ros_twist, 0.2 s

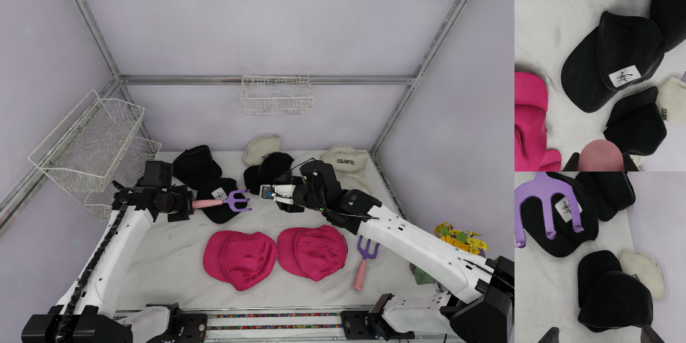R 326 -14 255, 61 55 -57, 74 -13 66, 54. L 311 260 194, 46 -23 -86, 89 12 45, 25. Camera -56 60 796, 64 -1 -76, -1 -100 1

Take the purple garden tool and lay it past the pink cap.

right_twist: {linear: {x: 0.001, y: 0.002, z: 0.002}, angular: {x: 0.00, y: 0.00, z: 0.00}}
right_gripper: {position: 0.055}
left_twist: {linear: {x: -0.108, y: 0.091, z: -0.019}, angular: {x: -0.04, y: 0.24, z: 0.36}}
left_gripper: {position: 0.000}
